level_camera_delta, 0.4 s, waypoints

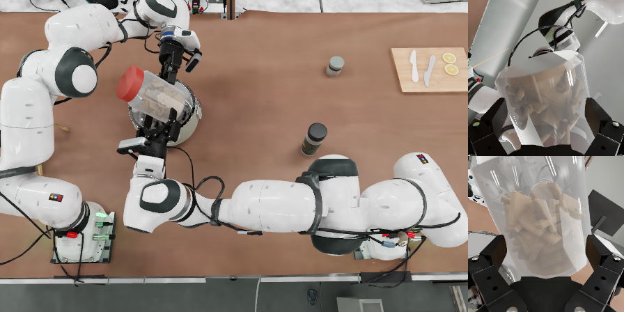R -215 819 486, 8 3 100, 88 -48 -6, 88. L -211 819 562, -5 -1 -100, 53 -85 -2, 88. Camera 1148, 0 92 39, 100 0 0

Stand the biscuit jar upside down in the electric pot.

R501494531495498397499 L500494481488503391500
